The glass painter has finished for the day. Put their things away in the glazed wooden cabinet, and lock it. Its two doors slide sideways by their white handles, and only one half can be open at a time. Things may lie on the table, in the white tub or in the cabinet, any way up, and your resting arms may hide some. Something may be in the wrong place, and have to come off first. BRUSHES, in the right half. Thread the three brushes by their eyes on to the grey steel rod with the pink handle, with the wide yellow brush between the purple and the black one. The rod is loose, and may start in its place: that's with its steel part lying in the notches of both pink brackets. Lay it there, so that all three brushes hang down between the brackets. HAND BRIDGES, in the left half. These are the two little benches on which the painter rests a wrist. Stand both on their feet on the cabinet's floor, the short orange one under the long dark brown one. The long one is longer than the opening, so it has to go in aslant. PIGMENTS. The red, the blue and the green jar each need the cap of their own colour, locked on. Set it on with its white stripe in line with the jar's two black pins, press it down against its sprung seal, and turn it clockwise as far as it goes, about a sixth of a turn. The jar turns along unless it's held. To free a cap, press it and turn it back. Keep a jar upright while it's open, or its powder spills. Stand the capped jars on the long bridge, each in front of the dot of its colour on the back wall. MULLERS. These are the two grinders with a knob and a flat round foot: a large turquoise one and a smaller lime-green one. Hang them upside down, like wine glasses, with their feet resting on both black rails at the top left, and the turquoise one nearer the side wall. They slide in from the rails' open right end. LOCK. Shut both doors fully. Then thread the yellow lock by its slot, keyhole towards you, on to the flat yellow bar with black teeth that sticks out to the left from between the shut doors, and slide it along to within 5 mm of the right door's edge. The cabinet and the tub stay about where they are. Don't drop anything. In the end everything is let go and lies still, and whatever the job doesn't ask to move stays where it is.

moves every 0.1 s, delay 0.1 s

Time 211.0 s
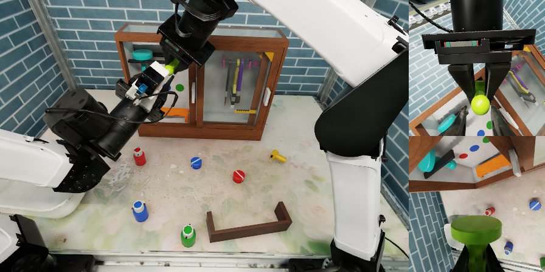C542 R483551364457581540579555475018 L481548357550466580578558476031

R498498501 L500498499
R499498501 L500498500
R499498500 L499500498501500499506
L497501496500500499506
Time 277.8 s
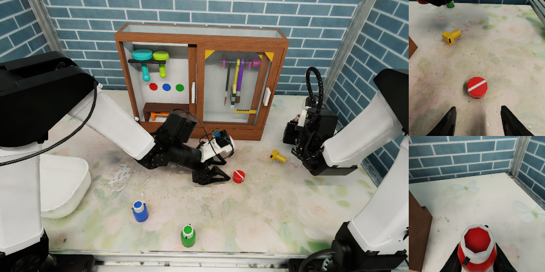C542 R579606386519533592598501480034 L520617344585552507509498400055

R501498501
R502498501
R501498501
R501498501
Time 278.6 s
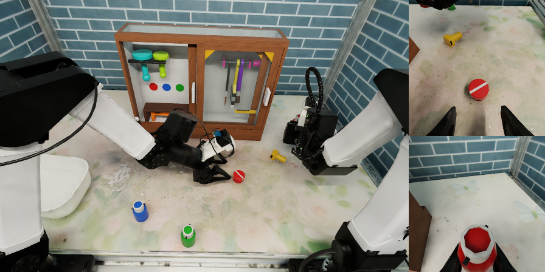C542 R579606386519533592598500480034 L520616345586551508509499400055

hold
L503502500
L505503500
L511508501500501500500
L515513501
L517514501
L515513501
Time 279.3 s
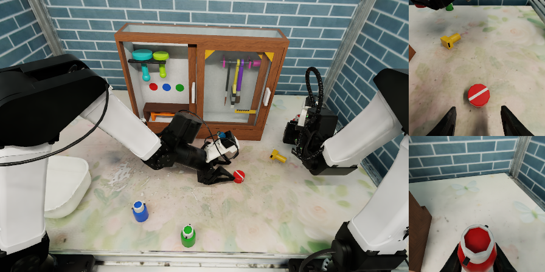C542 R579606386519533592598501480034 L524618345586551506508500400055

L513509502500499499500
L509507503
L508506502
L507506502
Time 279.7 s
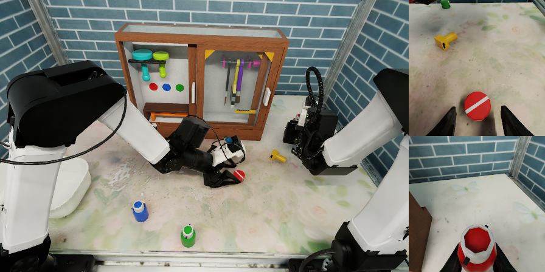C542 R579606386519533593598501480034 L528622345586551506507500400055

L508506501
L507506501
L505506501
L504505501
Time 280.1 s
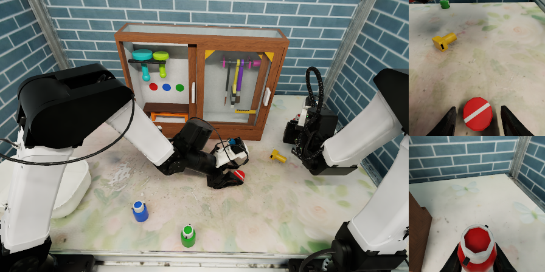C542 R579606386519533593598501480034 L530623345586550506507501400055

L502504501
L501503501
L501503500
L501503500
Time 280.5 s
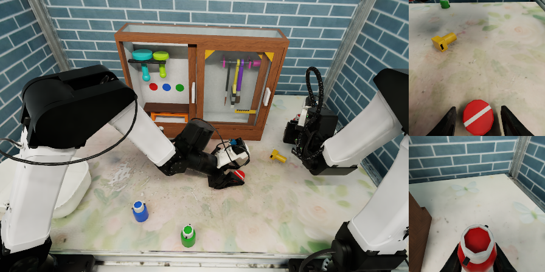C542 R580606386519533593598501480034 L531623345586550506507501400055

L500503500
hold
hold
hold
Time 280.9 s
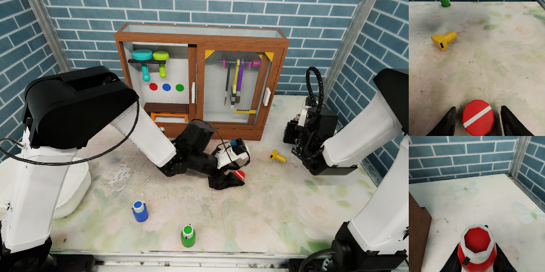C542 R580606386519533593598501480034 L531624345586550507508500400055

L500500500500500500460
L500500500500500500460
L500500500500501500464
L500500500500501500468
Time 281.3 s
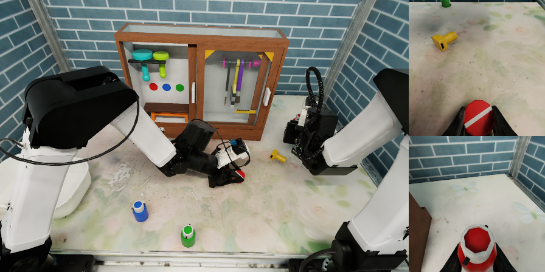C542 R580606386519533593598501480034 L531624346586550507508500400033

L500500500500501500468
L500500500500501500468
hold
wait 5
L499501499
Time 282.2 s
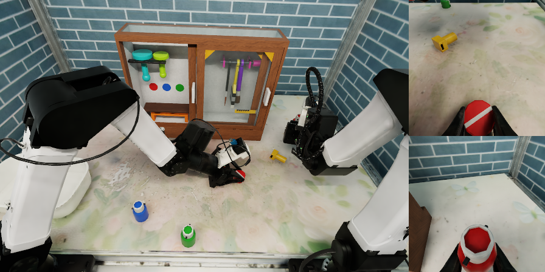C542 R580606386519533593598500480034 L532624346586550507508500400033

hold
hold
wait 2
R493496495501498500490 L499493499
R486493490502495500490 L499486499
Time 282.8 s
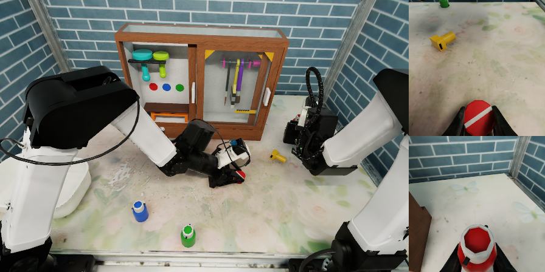C542 R580606386519533592598500480034 L531624345586550506507499400033

R477489482502490500490 L493477497
R468485478502486500490 L487469496500501500490
R472487483502488500490 L487468496
R468492481500486499490 L483465494
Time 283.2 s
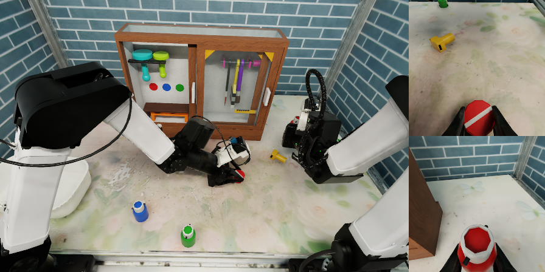C542 R574602380513530594599501486034 L530620344586551505506499400033

R466499477497484499490 L479467492501501500490
R461500471496482499490 L475465490
R470500479497485499490 L481469492
R469501479496485499490 L478469491501501500490
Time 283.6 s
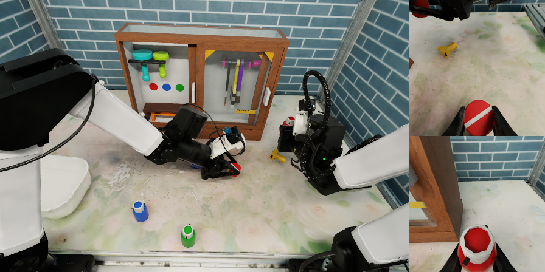C542 R565598373500528596600501500034 L526611343586550505505500400033

R467505476495485498490 L472471488
R460504470495482498490 L466468486500502502490
R469504477495485498490 L473471489
R471505477494486498490 L474471487
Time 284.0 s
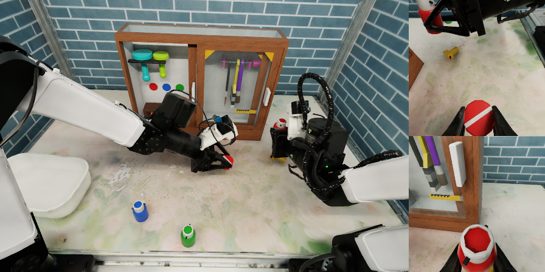C542 R555595366486526596599501514034 L519601342586550505505501400033

R469507474494485497490 L471475484499503501490
R462506469494482497490 L466471483
R472507476494486497490 L472475486
R473507477494487497490 L473475485500502500490
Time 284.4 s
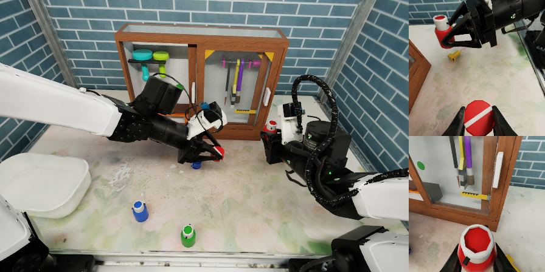C542 R545591359473525593596500528034 L512591340587550504503503400033

R472506477494487497490 L472476483499503500490
R466501473495485498490 L468471483
R474500479495489498490 L474473485500502500490
R474500479495488497490 L474472484500503499490
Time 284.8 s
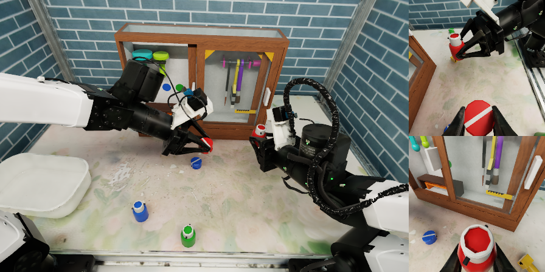C542 R536590352460527588591500542034 L504583338587549504502504400033

R470498479496487497490 L474470484500503499490
R464492476497485498490 L469464484501502498490
R472489483498489499490 L477468485501502498490
R472488485498489499490 L478471484501503498490
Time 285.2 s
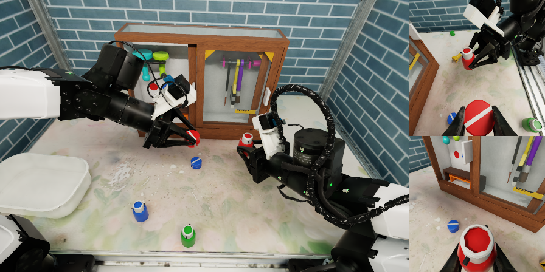C542 R526590344447530579583500555034 L496574335588548504502505400033

R470490484498488498490 L478475484499503499490
R462491479498485498490 L475472484
R469492483498488498490 L480474485500503498490
R468489486499488499490 L484478484500503498490
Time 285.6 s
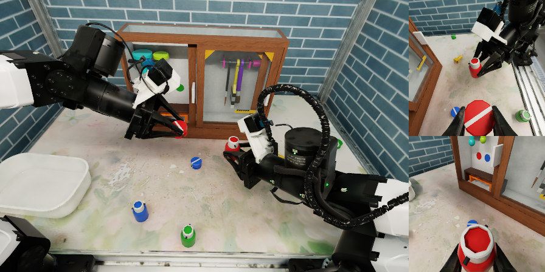C542 R516588338437532571575500566034 L490567334588547504501505400033

R465483488500486500490 L485484485499503498490
R458479485501483501490 L485484486
R455477486501481501490 L488484488
R454477487501479502490 L492487489
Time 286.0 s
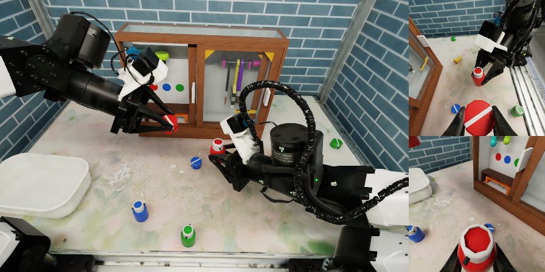C542 R507586334430533563566499575034 L486562332589546503500505400033

R462479494501482502490 L497493492
R470481498502485502490 L499498496500501500490
R481486498501490502490 L502499497499500500490
R488490498500493501490 L504501497
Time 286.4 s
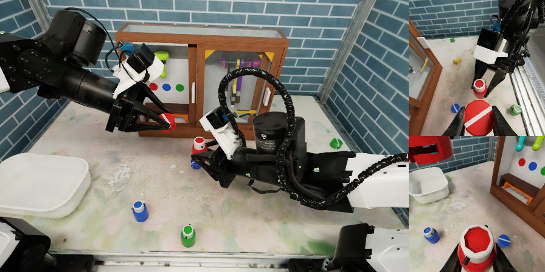C542 R497584333422535552555500584034 L485561331589546502499505400033

R492491498500495501490 L509501498
R493491500501496501490 L514501499
R494491500501497501490 L520501500
R494491501 L522500502
